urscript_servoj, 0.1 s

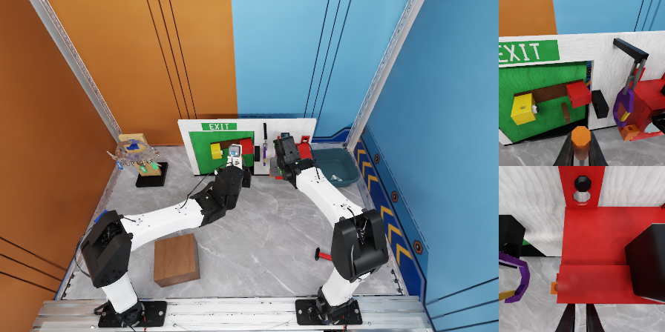R joints 19 96 80 -30 14 15, 453 -188 201, 71 -1 -71, -1 -100 0, 12. L joints -52 102 75 13 -39 -10, 411 -34 269, 96 -18 -20, -19 -98 0, 15. Camera -123 -69 888, 64 0 -77, -1 -100 -1
servoj([0.3353, 1.6752, 1.4035, -0.5232, 0.2468, 0.2545]) # right
rq_move(224) # right
servoj([-0.9002, 1.7864, 1.3083, 0.2305, -0.6879, -0.1755]) # left
rq_move(216) # left

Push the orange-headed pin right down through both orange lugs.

servoj([0.3488, 1.6264, 1.3523, -0.5243, 0.2518, 0.2708]) # right
rq_move(148) # right
rq_move(255) # left
